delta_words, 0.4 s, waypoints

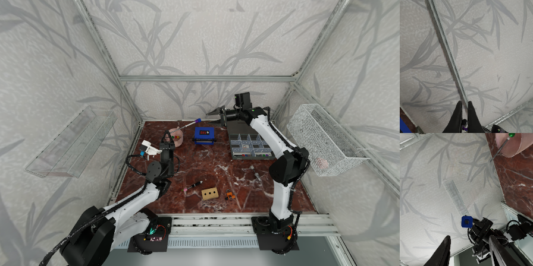R 45 468 480, -97 24 4, 21 89 -41, 43. L -158 460 380, -8 -36 93, 28 -90 -33, 5. Camera 798, -1 77 63, 100 1 0

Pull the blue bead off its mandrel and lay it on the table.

R left 28 down 6 near 10 tipnear 2 ccw 1 open 1 L right 2 down 1 tipaway 0 close 5
